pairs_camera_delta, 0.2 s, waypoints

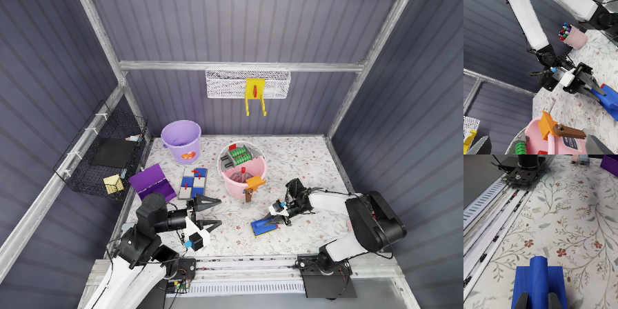R 145 279 792, -88 46 12, -31 -73 60, 16. L -46 181 585, 96 -9 25, 0 94 35, 75. Camera 878, 1 -64 -76

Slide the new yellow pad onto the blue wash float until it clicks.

R: position x=+2 y=+11 z=+7 rotation rx=-1.9 ry=-0.2 rz=-0.1 grip=-16 | L: position x=+0 y=-1 z=+0 rotation rx=+0.0 ry=-0.4 rz=-0.4 grip=+1
